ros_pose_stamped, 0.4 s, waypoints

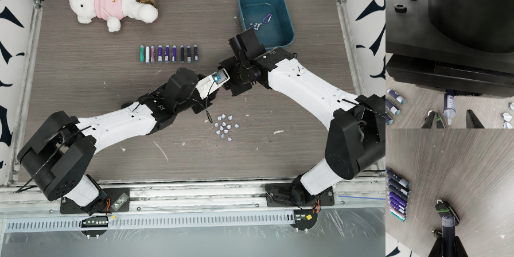R 341 -84 95, 28 36 -89, -83 -37 -41, 13. L 314 -49 115, 54 -64 -55, -84 -48 -26, 33. Camera -44 26 861, 29 -2 -96, -3 -100 1
right_pose: {position: {x: 0.3408, y: -0.0836, z: 0.0954}, orientation: {x: -0.828, y: 0.509, z: -0.028, w: 0.233}}
right_gripper: {position: 0.0128}
left_pose: {position: {x: 0.3139, y: -0.0491, z: 0.1148}, orientation: {x: 0.728, y: -0.494, z: 0.458, w: 0.130}}
left_gripper: {position: 0.0331}

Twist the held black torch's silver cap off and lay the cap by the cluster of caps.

right_pose: {position: {x: 0.3407, y: -0.0836, z: 0.0954}, orientation: {x: -0.828, y: 0.507, z: -0.026, w: 0.237}}
right_gripper: {position: 0.0000}
left_pose: {position: {x: 0.3145, y: -0.0487, z: 0.1172}, orientation: {x: 0.728, y: -0.492, z: 0.458, w: 0.131}}
left_gripper: {position: 0.0288}
